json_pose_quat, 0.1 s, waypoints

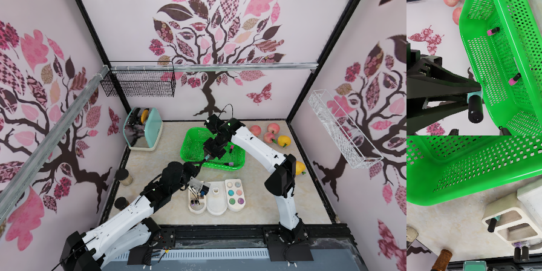R 307 48 201, -1 42 -91, -61 -72 -32, 17. L 247 90 219, 70 -59 -40, -20 39 -90, 31. Camera -132 65 887, 64 0 -76, -1 -100 -1
{"right": {"position": [0.307, 0.048, 0.201], "rotation": [0.200, -0.926, 0.313, 0.075], "gripper": 0.017}, "left": {"position": [0.247, 0.090, 0.219], "rotation": [0.273, -0.288, 0.787, -0.473], "gripper": 0.031}}

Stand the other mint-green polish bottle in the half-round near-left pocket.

{"right": {"position": [0.308, 0.047, 0.199], "rotation": [0.197, -0.926, 0.314, 0.078], "gripper": 0.002}, "left": {"position": [0.265, 0.075, 0.211], "rotation": [0.279, -0.290, 0.784, -0.474], "gripper": 0.030}}
